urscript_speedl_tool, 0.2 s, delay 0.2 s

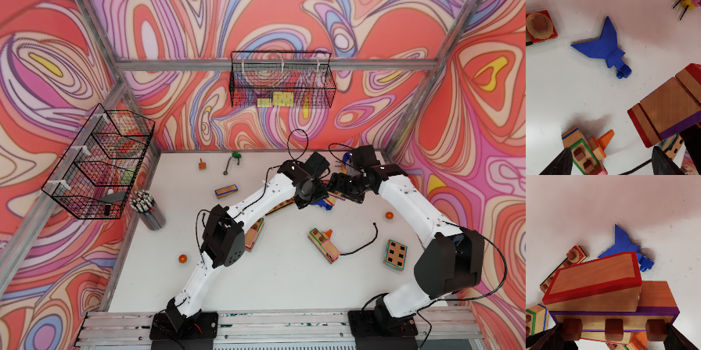R 265 712 500, -24 88 40, 92 34 -19, 77. L 185 731 480, 42 87 26, 87 -46 17, 63. Camera 891, 0 78 63, 100 0 0

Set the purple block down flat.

speedl(in_tool([-0.001, -0.002, 0.001, 0.00, 0.00, 0.00]), a=5) # right
rq_move(156) # right
speedl(in_tool([0.027, -0.084, 0.006, 0.35, 0.09, -0.14]), a=5) # left
rq_move(82) # left
